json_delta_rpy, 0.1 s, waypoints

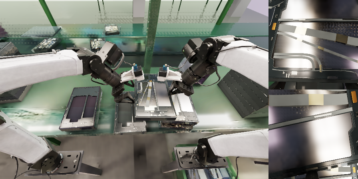R 230 -196 167, 5 39 -92, 97 -23 -5, 0. L 236 -21 166, -5 -66 -75, -100 3 3, 94. Camera -71 -17 557, 64 -3 -77, -3 -100 1

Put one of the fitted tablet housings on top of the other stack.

{"right": {"position": {"x": -11.0, "y": -11.0, "z": 18.0}, "rotation": {"roll": 6.4, "pitch": -2.4, "yaw": 4.9}}, "left": {"position": {"x": 10.2, "y": -51.3, "z": 25.7}, "rotation": {"roll": -4.4, "pitch": -3.5, "yaw": 0.7}, "grip": 1.00}}
